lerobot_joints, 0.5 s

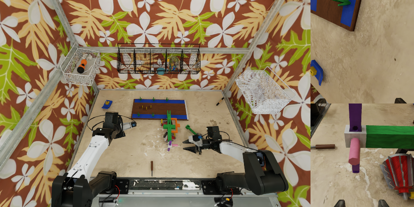R joints 7 78 24 -7 -70 -62, 203 -120 90, 5 95 -32, 100 -4 3, 34. L joints -6 64 44 -30 -2 71, 308 277 132, 62 -3 -78, -76 -24 -60, 71. Camera -109 64 874, 63 0 -78, 0 -100 1
{"right_j1.pos": 6.6, "right_j2.pos": 77.7, "right_j3.pos": 24.2, "right_j4.pos": -6.9, "right_j5.pos": -69.5, "right_j6.pos": -61.9, "right_grip.pos": 37, "left_j1.pos": -5.8, "left_j2.pos": 63.9, "left_j3.pos": 43.5, "left_j4.pos": -30.3, "left_j5.pos": -1.8, "left_j6.pos": 71.5, "left_grip.pos": 77}

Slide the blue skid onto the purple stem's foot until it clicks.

{"right_j1.pos": 6.0, "right_j2.pos": 76.4, "right_j3.pos": 23.3, "right_j4.pos": -7.7, "right_j5.pos": -73.2, "right_j6.pos": -60.9, "right_grip.pos": 37, "left_j1.pos": 11.2, "left_j2.pos": 75.8, "left_j3.pos": 42.7, "left_j4.pos": -13.9, "left_j5.pos": 17.5, "left_j6.pos": 61.6, "left_grip.pos": 78}
